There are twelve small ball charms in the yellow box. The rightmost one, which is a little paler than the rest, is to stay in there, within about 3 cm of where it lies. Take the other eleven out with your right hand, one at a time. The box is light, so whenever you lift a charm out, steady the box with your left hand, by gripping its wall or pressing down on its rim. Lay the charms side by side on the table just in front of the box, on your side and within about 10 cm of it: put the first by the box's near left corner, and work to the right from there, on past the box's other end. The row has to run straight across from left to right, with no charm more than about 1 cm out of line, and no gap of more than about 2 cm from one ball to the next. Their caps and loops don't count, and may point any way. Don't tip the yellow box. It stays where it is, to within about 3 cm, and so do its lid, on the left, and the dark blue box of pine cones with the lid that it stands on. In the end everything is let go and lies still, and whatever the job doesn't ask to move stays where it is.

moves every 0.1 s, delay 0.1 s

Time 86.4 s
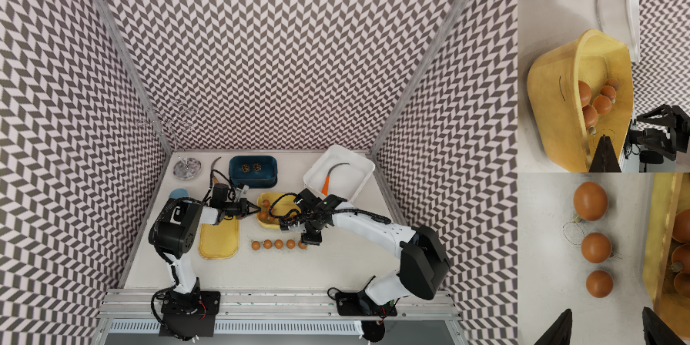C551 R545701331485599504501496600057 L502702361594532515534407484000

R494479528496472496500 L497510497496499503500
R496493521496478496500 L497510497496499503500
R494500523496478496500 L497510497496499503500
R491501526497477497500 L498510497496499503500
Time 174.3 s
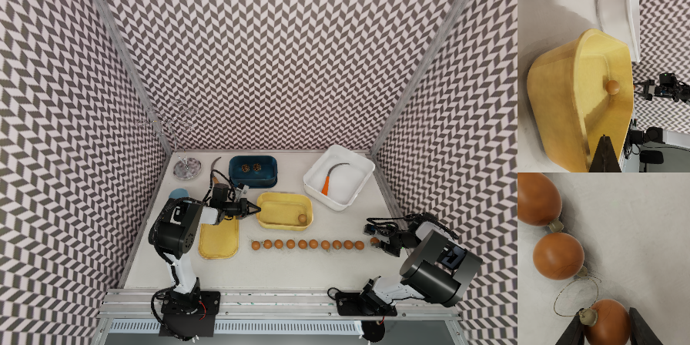C551 R619717331471591531537481591035 L502702361594532515534407484000

R489506489495501503500 L497510497496498503500
R489505488495501504500 L497510498496499503500
R488504487494501504500 L497510498496499503500
R488504487494501504500 L498510498496499503500
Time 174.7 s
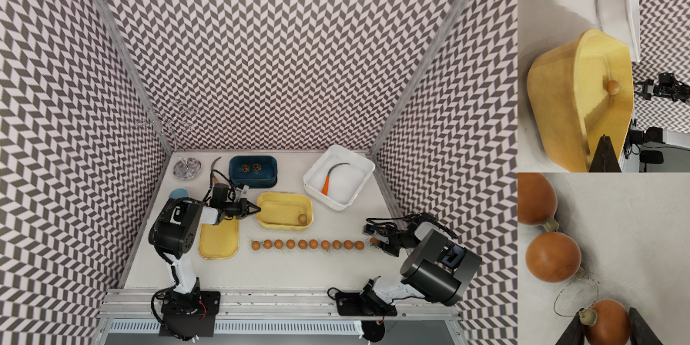C551 R619718332471591531537480591035 L502702361594532515534407484000

R488504487494501504500 L497510497496499503500
R490503488494501504500 L497510498496498503500
R493501490496501503500 L498510498496499503500
R495500493497501502500 L497510497496499503500
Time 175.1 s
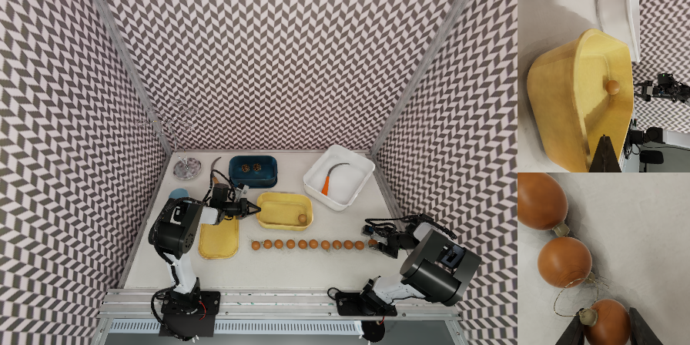C551 R617719330469591529538484591035 L502702361594532515534407484000

R496500494 L497510497496498503500
R497500496 L498510498496499503500
R499500497 L497510497496499503500
L497510498496498503500
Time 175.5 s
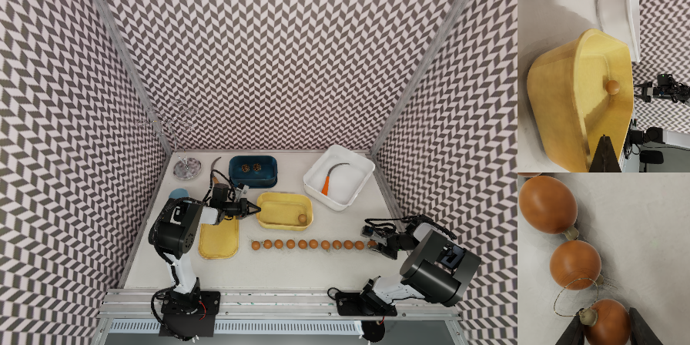C551 R616719329468591527539487591035 L502702361594532515534407484000

L497510498496498503500
L498510497496499503500
L497510498496498503500
R501500501500500499523 L498508499496498503500
R501499501500500500523 L499505500496499503500
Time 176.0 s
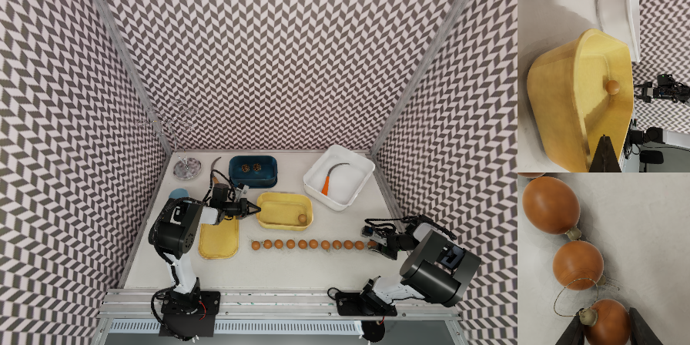C551 R616719328468591526539487591039 L502702361594532515534407484000

R505489498501500500515 L499503501496499503500
R509478497 L500501502496498503500
R513464496 L500499502497498503500
R516454498503499498500 L501497503498498503500
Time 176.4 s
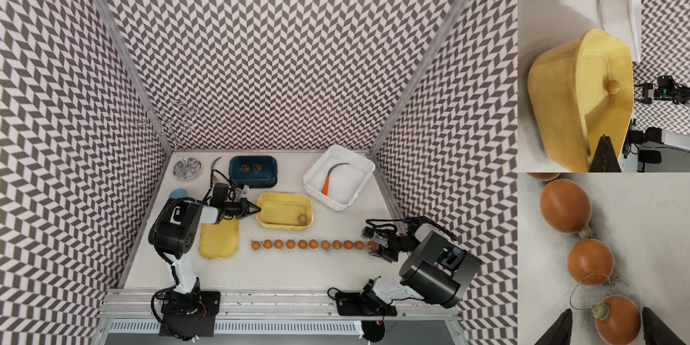C551 R616717326467591525540490591057 L503702361593533515535407486000

R511459498502498499500 L501496503498499502500
R503459498 L501492503
R497458499 L501489502
R496457502 L501487502
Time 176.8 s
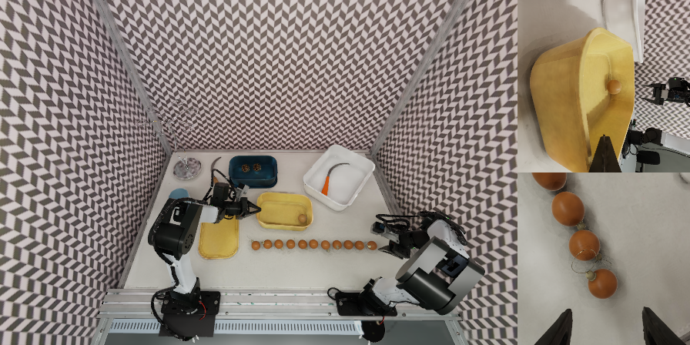C551 R620705326468591526539488591057 L503703362593535514537408489000

R495454505 L501480502
R491454506 L501473502
R490459506 L502470503503500499500
R493472504 L496458505505501498500
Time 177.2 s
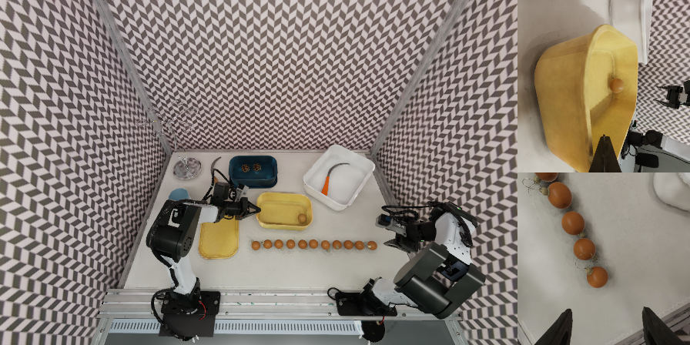C551 R619692327469591526538487591057 L502703361591539515540409494000

R495485501 L493449507507502497500
R497493501 L492446509509502495500
R499494504 L488449509510502494500
R501494505 L485457507509503494500
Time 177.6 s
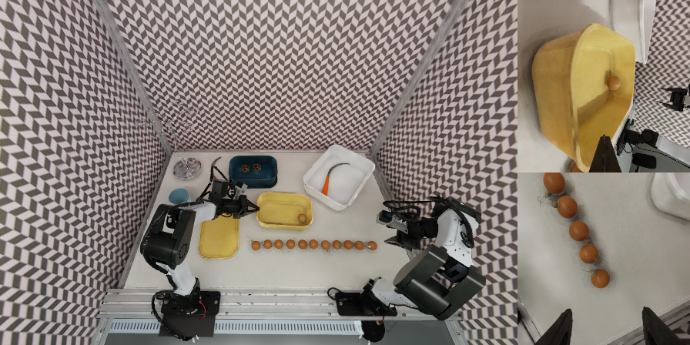C551 R617688327467591525539489592057 L500698361589542514543410497000

R501494506503500498500 L485461505509504494500
R502494505503500498500 L488459505510505493500
R502495505 L491458505511505493500
R502497504 L493458505512505492500
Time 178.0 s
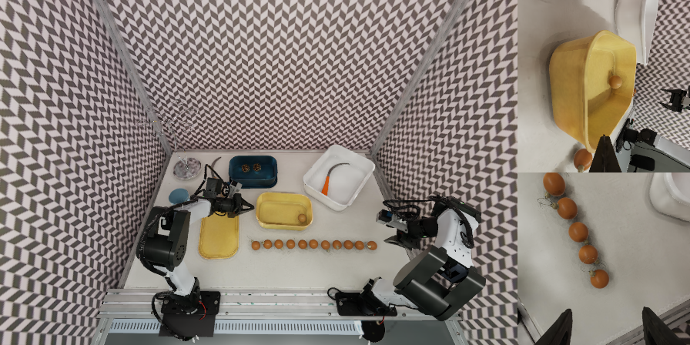C551 R617687327468591525539488591057 L495697361589544514545410500000

R501499503 L494458506512505492500
L494458506512504492500
L494458507513504492500
L496458507513504492500
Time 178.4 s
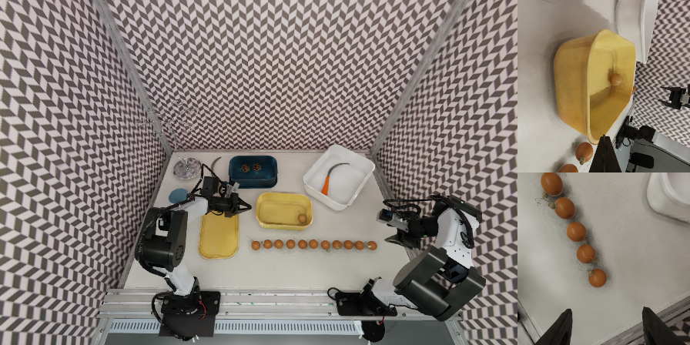C551 R618686328469591526539487591057 L492695360589544514545410500000

L499460507513504492500
L501461508513504492500
L502461508513504492500
L502461508513504492500
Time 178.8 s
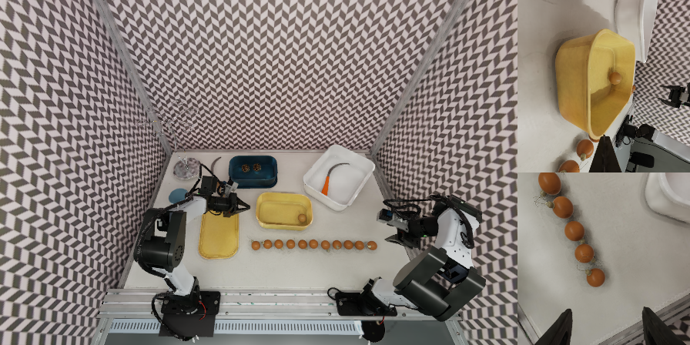C551 R618686328469591527539486591057 L491695360589544513545410500000

L501461509513503492500
L501465508511503493500
L502477504508503494500
L502490501504502496500
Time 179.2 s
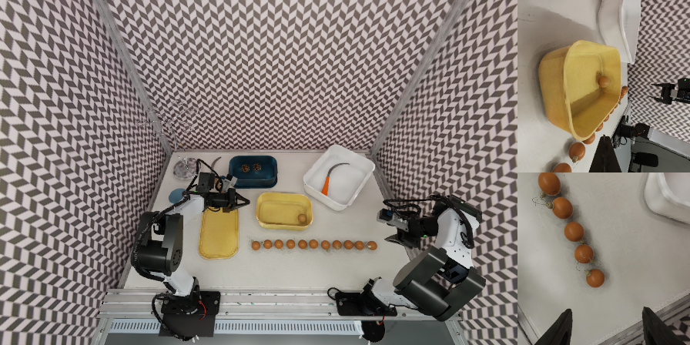C551 R618686328469591527539486591057 L491687362591539516540409491000

hold
L500502499
L500504499
L499505499
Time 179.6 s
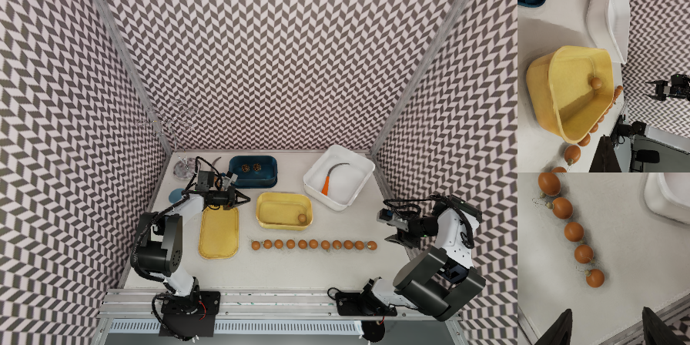C551 R618686328469591527539486591057 L492684363592535515537408486000

L499505498
L499505498497499501500
L499504499
L499503500
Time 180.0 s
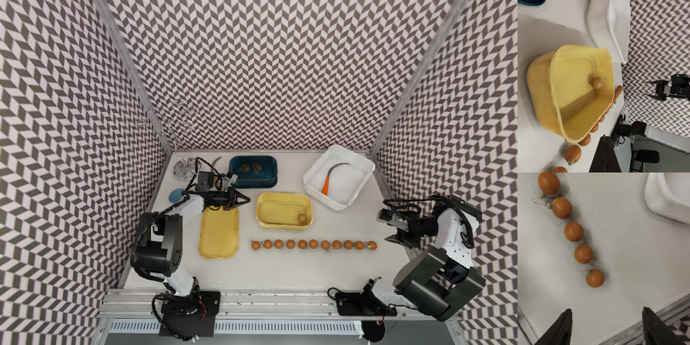C551 R618686328469591527539486591057 L492685362592535515537408487000

L500502500
L500502500
L500502500
L500502500
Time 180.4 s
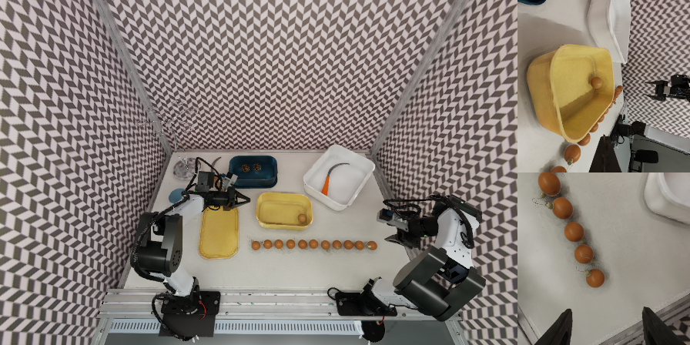C551 R618686328469591527539486591057 L492685362592535515537408488000

hold
hold
hold
hold
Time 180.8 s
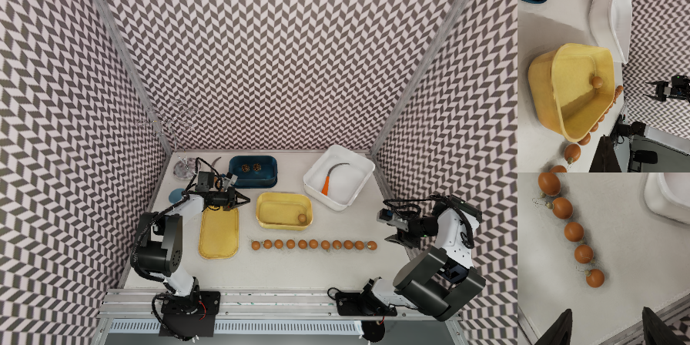C551 R618686328469591527539486591057 L491685362592536515538408489000

hold
hold
hold
hold
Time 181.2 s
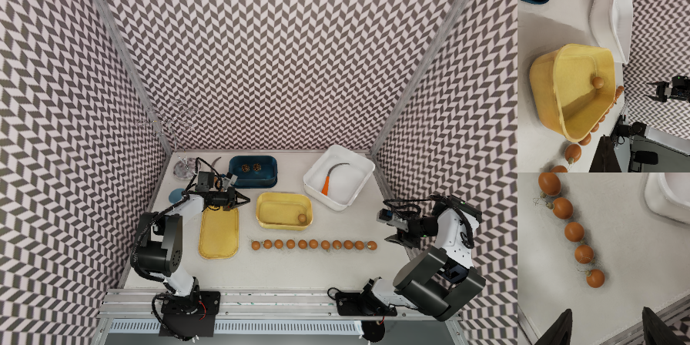C551 R618686328469591527539486591057 L491685362592536515538408489000

done
